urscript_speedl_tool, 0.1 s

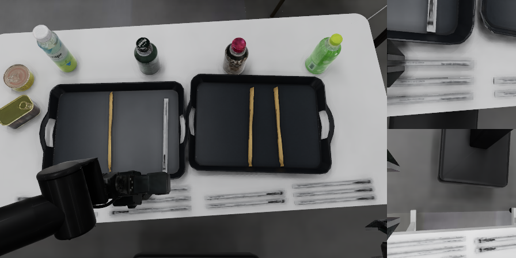R 416 765 -65, -31 95 -2, -7 0 100, 60. L -133 849 61, 31 95 2, 7 0 -100, 7. Camera 869, -1 96 26, 100 1 0

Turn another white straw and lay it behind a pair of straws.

speedl(in_tool([0.000, 0.000, 0.000, 0.00, 0.00, 0.00]), a=5) # right
rq_move(111) # right
speedl(in_tool([-0.002, 0.007, 0.005, 0.00, 0.00, 0.00]), a=5) # left
rq_move(243) # left
